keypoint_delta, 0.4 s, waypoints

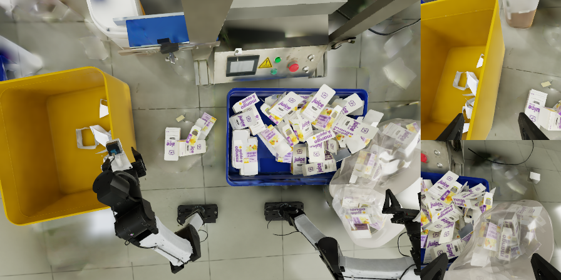R 681 648 -255, 17 64 75, 98 -20 -6, 95. L -233 688 -117, -36 76 55, 93 24 27, 63. Camera 1063, 6 99 -11, 100 -6 0

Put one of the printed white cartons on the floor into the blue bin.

R500500500500500500500500500 L611557541577535414560553487
